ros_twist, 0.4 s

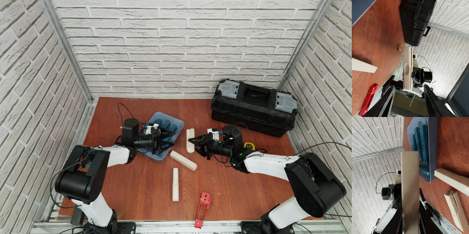R 314 -21 164, 39 87 -31, -34 -18 -93, 24. L 329 67 173, 21 -96 -17, 31 -10 95, 56. Camera -137 61 877, 64 -2 -77, -1 -100 1

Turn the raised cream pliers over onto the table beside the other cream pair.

right_twist: {linear: {x: -0.011, y: 0.011, z: -0.013}, angular: {x: 0.08, y: 0.07, z: -0.01}}
right_gripper: {position: 0.000}
left_twist: {linear: {x: 0.009, y: -0.014, z: -0.031}, angular: {x: -0.04, y: 0.15, z: 0.02}}
left_gripper: {position: 0.056}
